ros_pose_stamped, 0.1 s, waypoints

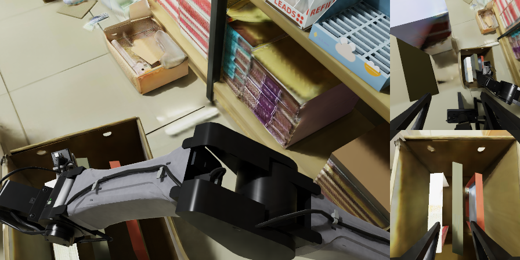R 310 146 -207, 51 5 -86, 9 -100 -1, 57. L 274 354 172, 50 -1 -87, -2 -100 0, 92. Camera -6 14 439, 55 -16 -82, -28 -96 0
right_pose: {position: {x: 0.3104, y: 0.1461, z: -0.2074}, orientation: {x: -0.963, y: -0.041, z: -0.264, w: 0.016}}
right_gripper: {position: 0.0575}
left_pose: {position: {x: 0.2738, y: 0.3536, z: 0.1715}, orientation: {x: 0.966, y: -0.011, z: 0.257, w: 0.001}}
left_gripper: {position: 0.0920}

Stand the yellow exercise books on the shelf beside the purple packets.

right_pose: {position: {x: 0.3117, y: 0.1443, z: -0.2110}, orientation: {x: -0.961, y: -0.040, z: -0.272, w: 0.005}}
right_gripper: {position: 0.0568}
